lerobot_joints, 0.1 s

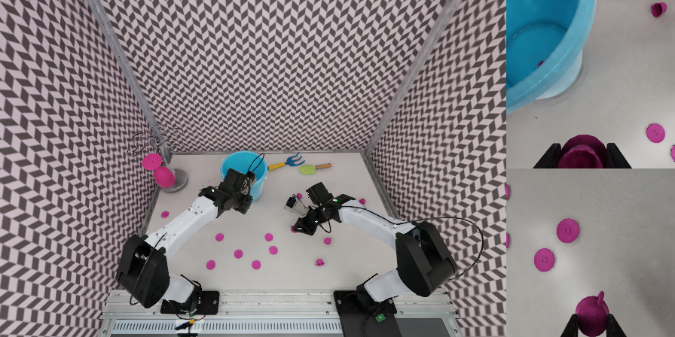R joints 27 88 54 -38 -26 -22, 246 -93 90, 3 52 -85, 81 -51 -28, 22. L joints -30 83 65 -37 0 3, 328 113 172, 48 -29 -83, -55 -84 -2, 34. Camera -102 65 887, 64 2 -77, 0 -100 -2
{"right_j1.pos": 27.3, "right_j2.pos": 87.8, "right_j3.pos": 53.8, "right_j4.pos": -37.9, "right_j5.pos": -26.3, "right_j6.pos": -22.5, "right_grip.pos": 24, "left_j1.pos": -30.2, "left_j2.pos": 82.9, "left_j3.pos": 64.7, "left_j4.pos": -36.5, "left_j5.pos": -0.3, "left_j6.pos": 3.3, "left_grip.pos": 37}

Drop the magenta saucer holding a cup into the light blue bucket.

{"right_j1.pos": 28.7, "right_j2.pos": 90.5, "right_j3.pos": 59.1, "right_j4.pos": -45.7, "right_j5.pos": -28.6, "right_j6.pos": -16.8, "right_grip.pos": 17, "left_j1.pos": -27.0, "left_j2.pos": 85.9, "left_j3.pos": 75.7, "left_j4.pos": -46.9, "left_j5.pos": 3.4, "left_j6.pos": 6.8, "left_grip.pos": 30}
